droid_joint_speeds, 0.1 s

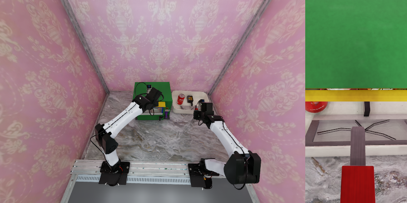R joints 4 73 55 -29 6 5, 360 -302 180, 67 -8 -74, -8 -100 3, 23. L joints -42 102 106 -56 -32 -33, 397 76 286, 74 4 -67, 5 -100 0, 78. Camera -100 40 889, 63 2 -78, 2 -100 0

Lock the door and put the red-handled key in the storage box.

[-0.22, 0.28, 0.19, 0.06, -0.19, -0.15, 0.92, 0.03, -0.33, -0.33, 0.06, 0.04, 0.09, 0.16]
